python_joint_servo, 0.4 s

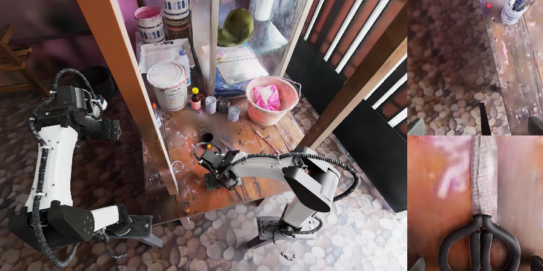R joints 58 96 53 -41 6 46, 171 -69 14, 14 3 -99, 20 -98 -1, 93. L joints 13 71 78 -70 5 12, 275 358 241, 47 2 -88, 1 -100 -2, 92. Camera -129 -5 826, 56 1 -83, 1 -100 -1
right.servo_j([1.007, 1.684, 0.932, -0.713, 0.099, 0.806])
right.gripper.move(0.093)
left.servo_j([0.229, 1.233, 1.356, -1.214, 0.087, 0.201])
left.gripper.move(0.092)

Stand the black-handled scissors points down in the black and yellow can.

right.servo_j([0.994, 1.691, 0.935, -0.709, 0.090, 0.795])
right.gripper.move(0.076)
left.servo_j([0.229, 1.233, 1.356, -1.214, 0.085, 0.201])
left.gripper.move(0.094)
